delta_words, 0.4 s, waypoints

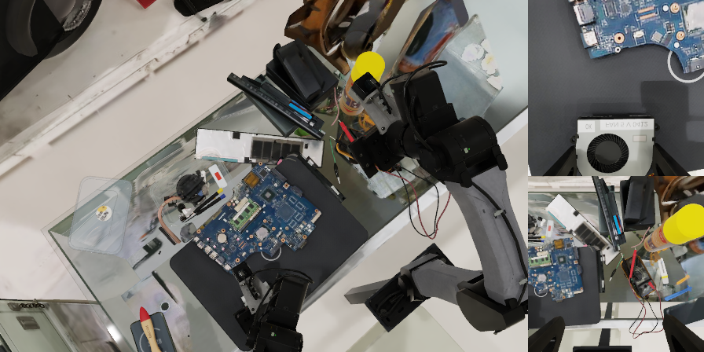R 190 831 298, -28 89 37, 79 -1 62, 92. L -5 1072 17, -17 94 29, 84 -1 54, 66. Camera 1133, 0 97 26, 100 0 0

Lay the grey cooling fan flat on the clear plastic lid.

R right 0 L left 57 up 39 away 19 ccw 4 close 5
